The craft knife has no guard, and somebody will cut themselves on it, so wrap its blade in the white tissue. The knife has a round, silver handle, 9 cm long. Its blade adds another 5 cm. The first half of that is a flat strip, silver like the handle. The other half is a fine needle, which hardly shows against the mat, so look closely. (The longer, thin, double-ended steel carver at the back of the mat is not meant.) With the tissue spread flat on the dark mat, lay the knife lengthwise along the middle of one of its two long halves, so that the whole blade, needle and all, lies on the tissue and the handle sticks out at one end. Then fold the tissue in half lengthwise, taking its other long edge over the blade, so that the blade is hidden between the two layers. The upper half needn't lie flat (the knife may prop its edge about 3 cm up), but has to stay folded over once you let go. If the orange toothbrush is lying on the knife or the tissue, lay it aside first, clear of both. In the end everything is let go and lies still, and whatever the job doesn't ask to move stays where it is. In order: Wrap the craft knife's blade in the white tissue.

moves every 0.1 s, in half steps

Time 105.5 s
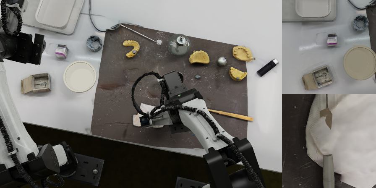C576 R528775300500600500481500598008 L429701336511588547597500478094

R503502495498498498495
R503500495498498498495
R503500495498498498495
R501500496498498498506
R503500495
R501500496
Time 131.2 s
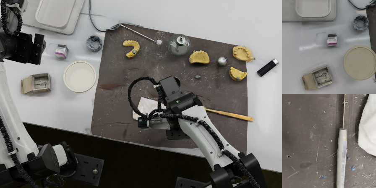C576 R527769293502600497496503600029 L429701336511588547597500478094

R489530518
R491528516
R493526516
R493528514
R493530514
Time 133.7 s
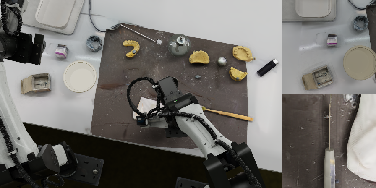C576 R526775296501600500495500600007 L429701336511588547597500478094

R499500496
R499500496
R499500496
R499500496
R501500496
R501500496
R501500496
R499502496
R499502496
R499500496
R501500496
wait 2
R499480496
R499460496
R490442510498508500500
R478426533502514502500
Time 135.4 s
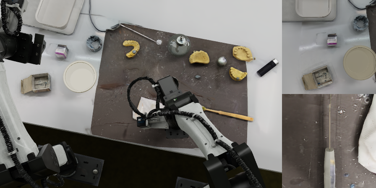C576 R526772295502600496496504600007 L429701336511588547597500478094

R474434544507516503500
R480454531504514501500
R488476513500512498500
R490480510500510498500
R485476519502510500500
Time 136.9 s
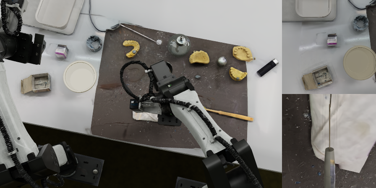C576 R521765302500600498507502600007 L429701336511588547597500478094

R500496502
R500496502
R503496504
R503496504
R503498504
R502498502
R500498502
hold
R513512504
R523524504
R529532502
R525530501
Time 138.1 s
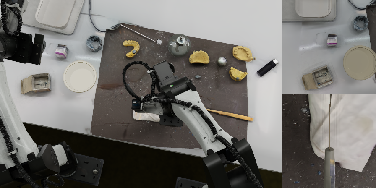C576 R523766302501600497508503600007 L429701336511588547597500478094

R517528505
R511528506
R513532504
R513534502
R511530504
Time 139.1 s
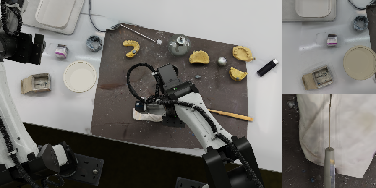C576 R524771303500600500507500600007 L429701336511588547597500478094

R510528498
R509526496
R509526496496498499524
R511526494496498499524
R509522494496498499517
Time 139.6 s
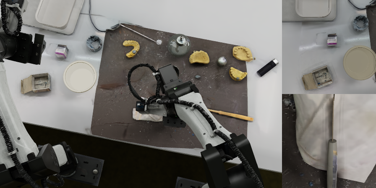C576 R525773303501600499507501600029 L429701336511588547597500478094

R504512497
R498504502
hold
hold
hold
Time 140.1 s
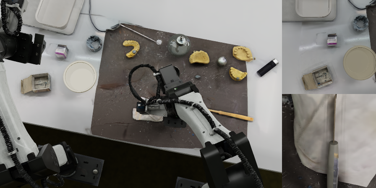C576 R525774303501600499506501600030 L429701336511588547597500478094

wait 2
R500478498
R500456498
R480428510500510500500
R458402525500520500500
R436398537502532502500
R425412531498538498500
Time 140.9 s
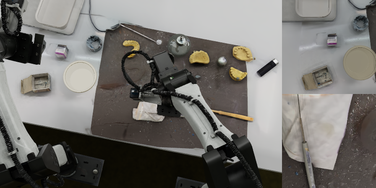C576 R519761311499600504514497599030 L429701336511588547597500478094

R437444510489538496500
R451460501487536494500
R476472491489528496500
R487478486493520497500
R495486483493512497500
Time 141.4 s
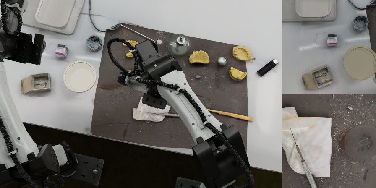C576 R512756314500600500529500596030 L429701336511588547597500478094

R493486485496506499500
R492488489
R490488492
R491488494
R493490495
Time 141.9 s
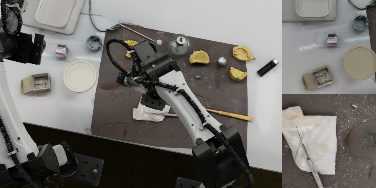C576 R511755313501600499531501595030 L429701336511588547597500478094

R497494496
hold
hold
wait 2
R497522505
R494546509
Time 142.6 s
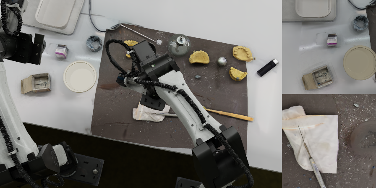C576 R511755312501600498531501595030 L429701336511588547597500478094

R494568511
R496580511
R496578511
R494554513
R494546513
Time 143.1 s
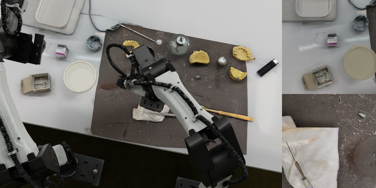C576 R510764313502600498531502595030 L429701336511588547597500478094

R496544509
R499546504
R500544502
R500540502
R500538502
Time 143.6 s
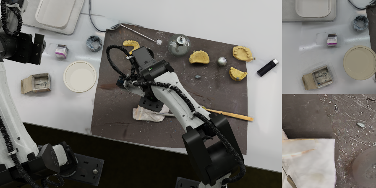C576 R510768314501600499531501595030 L429701336511588547597500478094

R502534500
R502536500
R502536500
R502534500
R504530497
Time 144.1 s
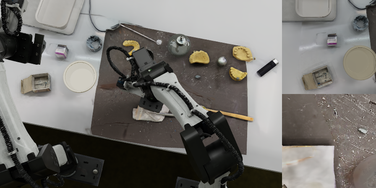C576 R510771314501600499531501595030 L429701336511588547597500478094

R504524497
R504522497
R504522497500500500495
R504522497498500498495
R504518497498500498495
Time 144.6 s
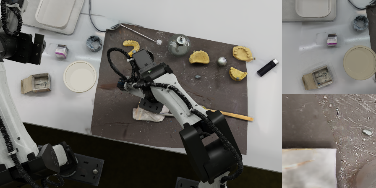C576 R510773314501600498531501595027 L429701336511588547597500478094

R502512500500500500492
R500504502500498500495
R500500502500500500492
R500498502500500500492
R500498502502500500492
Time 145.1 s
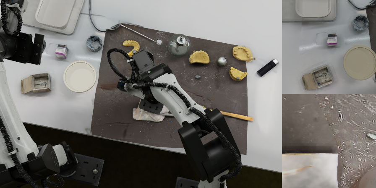C576 R510774314501600498531501595015 L429701336511588547597500478094

R502498502502500500493
R502498502502500500494
R502498500500500500495
R502498500500500500495
R502498500500500500495
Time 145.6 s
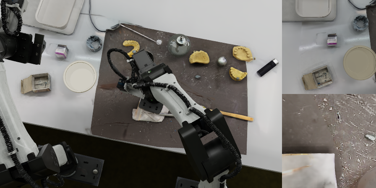C576 R510774314501600498531501595008 L429701336511588547597500478094

R502498500500500500495
R502498500500500500506
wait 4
R500492498
R500486500
R500478498501498504500
R502470498504498507500
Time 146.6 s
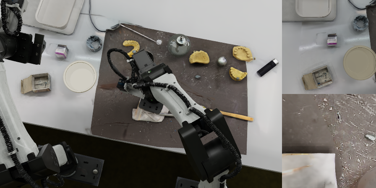C576 R510774314501600499531501595009 L429701336511588547597500478094

R499464494507496513500
R500460492509496516500
R498460492514494518500
R495464497518492517500
R491466498522490516500
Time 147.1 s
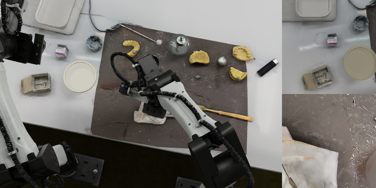C576 R511769310495600503528499596009 L429701336511588547597500478094

R489468496524488516500
R487470494529486515500
R484472493531486514500
R482476502527488511500
R480480512520492508500
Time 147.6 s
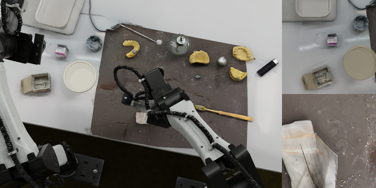C576 R512767306489599512523490597009 L429701336511588547597500478094

R482482522515496505500
R487486519513496504500
R489486514511498502500
R489486514511498502500
R490488512509498502500
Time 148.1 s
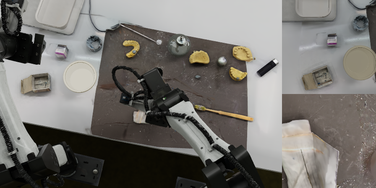C576 R510766307487598515522488597009 L429701336511588547597500478094

R494488511509498502500
R498490509506500501500
R499492504
hold
hold
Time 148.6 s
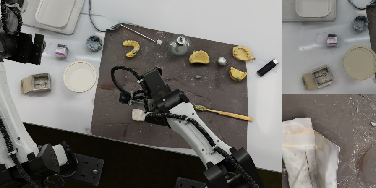C576 R510765308487597518521485597009 L429701336511588547597500478094

hold
hold
R499500496514502499500
R498500490530504496500
R499500484544504495500
R500500488550506496500
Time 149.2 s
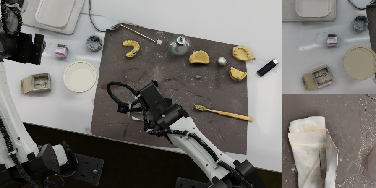C576 R509765304488594531517471594009 L429701336511588547597500478094

R502500500555508497500
R501498506557508499500
R500498508555508499500
R500496508555506501500
R499492516542508504500
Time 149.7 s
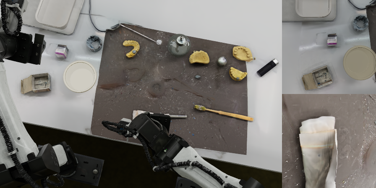C576 R509768299490582556510445583009 L429701336511588547597500478094

R500488520528510507500
R499482527518512507500
R498488519511510506500
R500494512507508505500
R500496510505508505500
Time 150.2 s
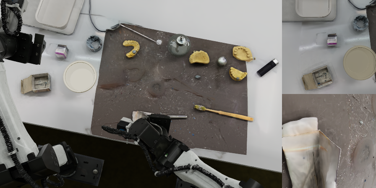C576 R509766301490576564513438577009 L429701336511588547597500478094

R499498506503506505500
hold
R502504502
R504506499
R504506497
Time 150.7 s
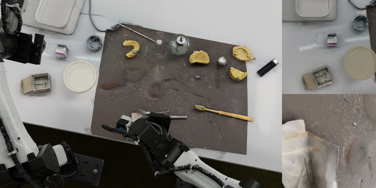C576 R509765302490575565517437576009 L429701336511588547597500478094

R504506497
R504504499
R502504500
R502502500
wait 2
R501502496507500496500
R501504494516500497500
R500504492524500497500
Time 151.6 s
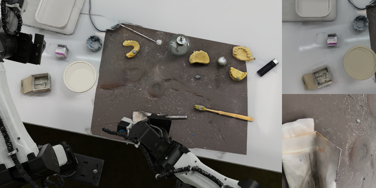C576 R510767301491574567515434574009 L429701336511588547597500478094

R497498495531500500500
R494490501535502503500
R493484505538502505500
R491484506536504505500
R491484506535504503500
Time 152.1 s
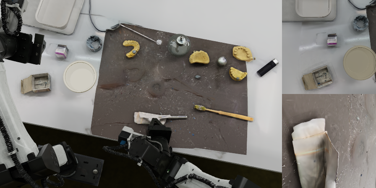C576 R510769298491561578512422562009 L429701336511588547597500478094

R491484508527504505500
R494482509519504504500
R492480512511502506500
R493484507509502502500
R495488505
